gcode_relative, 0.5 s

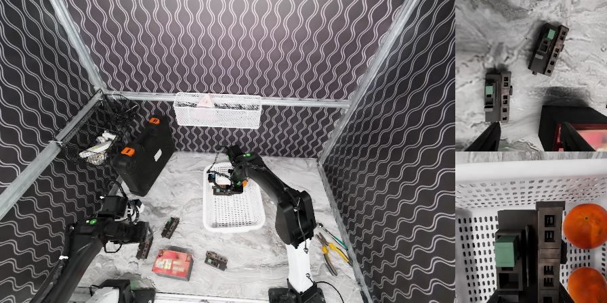R 385 -64 141, 8 32 -94, 100 -1 8, 41. L 194 262 137, 26 -24 -93, -1 -97 25, 56. Camera -74 -43 884, 68 -2 -73, -1 -100 1

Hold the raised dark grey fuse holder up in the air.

T1 G91 G1 X-69.5 Y27.0 Z42.9 A24.0 B6.6 C-18.2 S0.0
T2 G91 G1 X26.8 Y-64.7 Z59.1 A-28.8 B-16.2 C0.1 S76.6
